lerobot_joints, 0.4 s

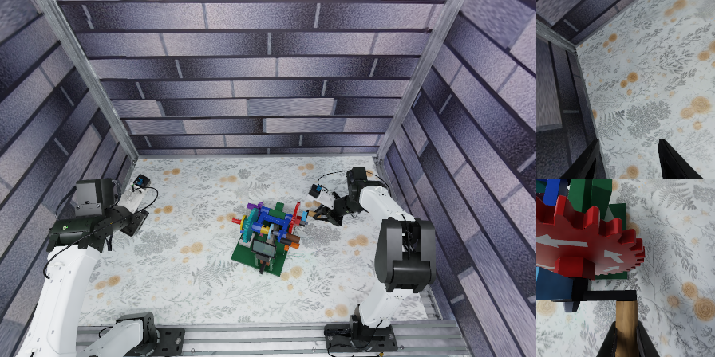R joints -2 100 71 -50 -39 -67, 353 -217 122, 18 62 -76, 93 -35 -7, 18. L joints 6 60 68 -55 0 35, 285 335 272, 67 7 -74, -35 -85 -39, 56. Camera -115 -36 903, 63 -1 -78, -2 -100 0
{"right_j1.pos": -2.5, "right_j2.pos": 100.2, "right_j3.pos": 70.5, "right_j4.pos": -49.7, "right_j5.pos": -39.2, "right_j6.pos": -67.4, "right_grip.pos": 19, "left_j1.pos": 6.2, "left_j2.pos": 60.0, "left_j3.pos": 67.7, "left_j4.pos": -55.4, "left_j5.pos": 0.1, "left_j6.pos": 35.2, "left_grip.pos": 59}

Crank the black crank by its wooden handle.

{"right_j1.pos": -2.1, "right_j2.pos": 98.9, "right_j3.pos": 73.5, "right_j4.pos": -52.9, "right_j5.pos": -37.8, "right_j6.pos": -67.3, "right_grip.pos": 0, "left_j1.pos": 6.2, "left_j2.pos": 60.0, "left_j3.pos": 67.7, "left_j4.pos": -55.4, "left_j5.pos": 0.1, "left_j6.pos": 35.2, "left_grip.pos": 58}
